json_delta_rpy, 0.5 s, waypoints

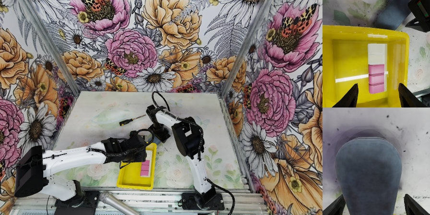R 347 -82 22, -1 -1 -100, -71 -70 2, 86. L 187 15 112, 32 -28 -91, -3 -96 29, 63. Camera -129 -93 895, 64 0 -77, 2 -100 1

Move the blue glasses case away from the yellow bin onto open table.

{"right": {"position": {"x": 2.0, "y": 2.3, "z": -4.5}, "rotation": {"roll": 0.3, "pitch": -1.1, "yaw": 0.4}}, "left": {"position": {"x": 0.0, "y": -0.1, "z": -0.3}, "rotation": {"roll": 0.1, "pitch": 0.1, "yaw": 0.0}}}
